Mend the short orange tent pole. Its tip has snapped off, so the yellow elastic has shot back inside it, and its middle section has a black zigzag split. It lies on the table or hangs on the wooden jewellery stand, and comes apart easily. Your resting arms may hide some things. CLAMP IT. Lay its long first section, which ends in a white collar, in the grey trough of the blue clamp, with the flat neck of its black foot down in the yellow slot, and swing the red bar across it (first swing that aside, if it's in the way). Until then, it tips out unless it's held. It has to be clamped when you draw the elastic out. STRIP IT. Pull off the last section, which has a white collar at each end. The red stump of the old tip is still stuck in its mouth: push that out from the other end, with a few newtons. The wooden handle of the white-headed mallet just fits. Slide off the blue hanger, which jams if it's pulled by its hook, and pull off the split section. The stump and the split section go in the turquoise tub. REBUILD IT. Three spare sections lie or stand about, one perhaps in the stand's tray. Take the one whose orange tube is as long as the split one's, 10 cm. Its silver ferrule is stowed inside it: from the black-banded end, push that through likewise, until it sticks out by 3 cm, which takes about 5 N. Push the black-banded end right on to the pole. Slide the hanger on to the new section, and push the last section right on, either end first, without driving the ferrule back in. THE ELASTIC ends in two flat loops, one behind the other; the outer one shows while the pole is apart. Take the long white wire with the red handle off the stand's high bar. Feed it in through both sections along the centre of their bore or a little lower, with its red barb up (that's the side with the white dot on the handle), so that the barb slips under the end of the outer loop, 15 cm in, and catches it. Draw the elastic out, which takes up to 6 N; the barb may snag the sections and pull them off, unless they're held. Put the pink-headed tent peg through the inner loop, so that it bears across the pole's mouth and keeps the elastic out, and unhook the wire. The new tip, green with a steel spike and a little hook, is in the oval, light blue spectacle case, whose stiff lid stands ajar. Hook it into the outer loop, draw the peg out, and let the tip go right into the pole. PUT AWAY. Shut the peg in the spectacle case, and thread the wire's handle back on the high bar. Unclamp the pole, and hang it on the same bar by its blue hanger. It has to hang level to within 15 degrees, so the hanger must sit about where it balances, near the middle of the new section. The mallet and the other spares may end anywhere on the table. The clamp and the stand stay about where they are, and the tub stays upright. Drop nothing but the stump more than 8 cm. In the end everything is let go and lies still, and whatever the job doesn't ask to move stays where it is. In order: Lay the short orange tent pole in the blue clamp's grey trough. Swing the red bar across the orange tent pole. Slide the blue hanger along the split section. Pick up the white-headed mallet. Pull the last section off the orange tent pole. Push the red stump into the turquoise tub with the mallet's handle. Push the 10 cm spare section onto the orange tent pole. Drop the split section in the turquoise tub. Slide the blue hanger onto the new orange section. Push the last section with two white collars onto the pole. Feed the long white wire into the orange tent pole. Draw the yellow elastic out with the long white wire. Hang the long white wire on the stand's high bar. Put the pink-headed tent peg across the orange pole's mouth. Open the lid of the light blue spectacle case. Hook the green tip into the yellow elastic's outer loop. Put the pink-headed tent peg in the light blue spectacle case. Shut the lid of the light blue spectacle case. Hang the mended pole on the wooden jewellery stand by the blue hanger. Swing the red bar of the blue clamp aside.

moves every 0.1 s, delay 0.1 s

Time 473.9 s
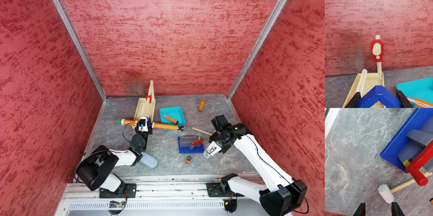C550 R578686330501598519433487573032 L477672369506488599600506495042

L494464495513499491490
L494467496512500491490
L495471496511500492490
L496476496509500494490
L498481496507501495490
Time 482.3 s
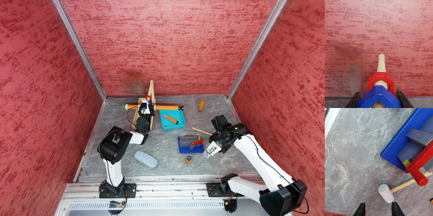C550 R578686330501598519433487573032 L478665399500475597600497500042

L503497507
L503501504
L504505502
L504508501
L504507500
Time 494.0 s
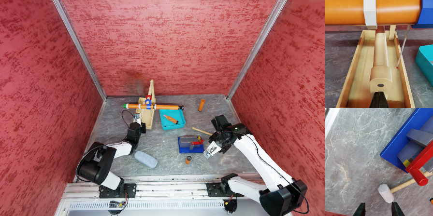C550 R578686330501598519433487573032 L464696380503534594600501496000

L501500507
L502500508
L502500508
L501499508
L501499507
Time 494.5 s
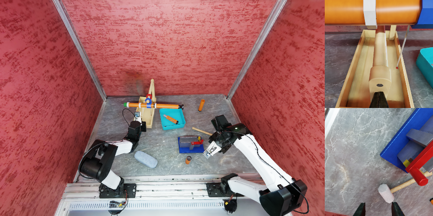C550 R578686330501598519433487573032 L464696383503534594600501496000

L501500505
L501500503
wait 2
L501501494
L501501487
L500500480500501501540
L498500474500501501540
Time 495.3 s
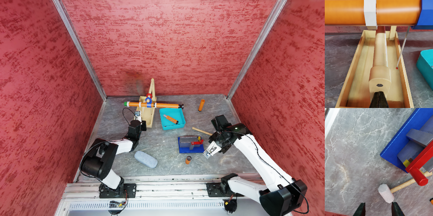C550 R578686330501598519433487573032 L464696383503534594600501496014

L498496471500501501540
L499495472500501501521
L498497474499500501514
L497503480498500502500
L496507481496499502500
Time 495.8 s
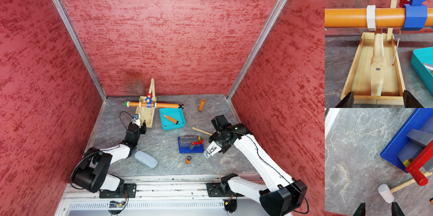C550 R578686330501598519433487573032 L464691376506530595600499494060

L496509482496499503500
L496508481496499503500
L497507482497499502500
L496507482496499502500
L496508482496499502500
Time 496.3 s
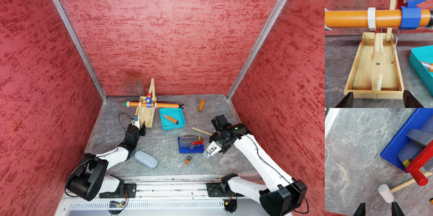C550 R578686330501598519433487573032 L464690372506530595600500494060

L496508484496499502500
L497510487496499502500
L497512489496499502500
L497513490496499502500
L497511490497499502500
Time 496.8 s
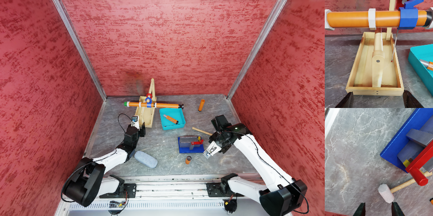C550 R578686330501598519433487573032 L463690370506531595600500494060

L498511491497499502500
L498508493497499501500
L498504496
L498501498
hold
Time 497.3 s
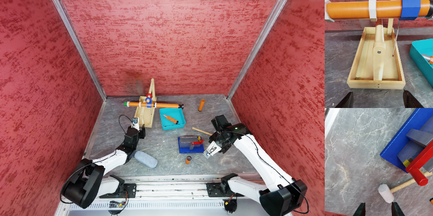C550 R578686330501598519433487573032 L463692368505534594600501495060

hold
hold
hold
hold
hold
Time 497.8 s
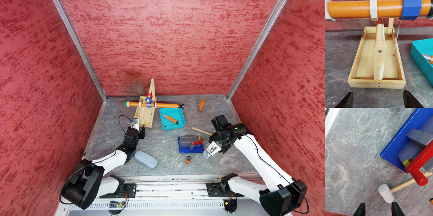C550 R578686330501598519433487573032 L463692368504534594600501495060

hold
hold
hold
hold
hold
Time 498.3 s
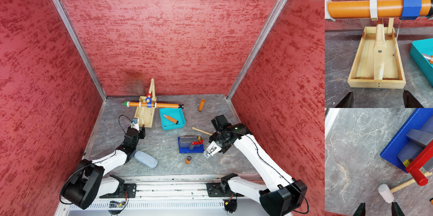C550 R578686330501598519433487573032 L463692368504534594600501495060

hold
hold
hold
hold
hold
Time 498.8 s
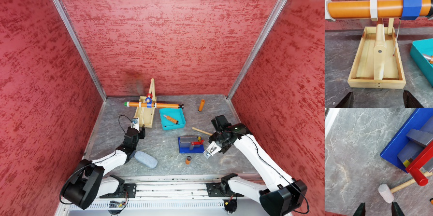C550 R578686330501598519433487573032 L463692368504534594600501495060

done
